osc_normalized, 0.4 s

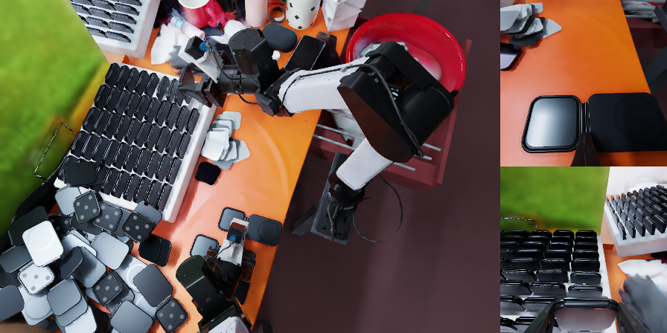R 416 -316 140, 93 9 -35, 10 -100 -1, 58. L 189 -50 11, 3 -82 -57, -100 -5 2, 0. Camera 146 7 770, 11 -28 -96, -93 -36 0

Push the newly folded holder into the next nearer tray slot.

[0.000, 0.006, 0.003, 0.004, -0.002, 0.010, 0.00, 0.002, -0.003, 0.000, 0.004, 0.005, -0.001, 1.00]
